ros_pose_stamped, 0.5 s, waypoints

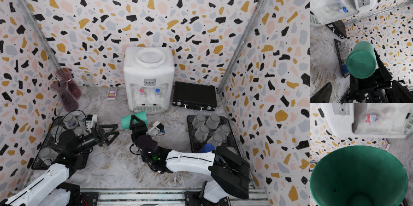R 285 35 244, 93 36 -7, -6 -4 -100, 69. L 243 119 237, 50 -86 3, -20 -8 98, 97. Camera -127 -31 872, 65 -3 -76, -1 -100 4
right_pose: {position: {x: 0.2847, y: 0.0350, z: 0.2436}, orientation: {x: -0.607, y: 0.411, z: -0.388, w: 0.559}}
right_gripper: {position: 0.0687}
left_pose: {position: {x: 0.2433, y: 0.1191, z: 0.2375}, orientation: {x: 0.688, y: 0.107, z: 0.262, w: 0.668}}
left_gripper: {position: 0.0971}

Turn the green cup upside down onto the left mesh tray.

right_pose: {position: {x: 0.2814, y: 0.0301, z: 0.2526}, orientation: {x: -0.600, y: 0.415, z: -0.388, w: 0.563}}
right_gripper: {position: 0.0516}
left_pose: {position: {x: 0.2458, y: 0.1172, z: 0.2482}, orientation: {x: 0.682, y: 0.098, z: 0.271, w: 0.672}}
left_gripper: {position: 0.0984}
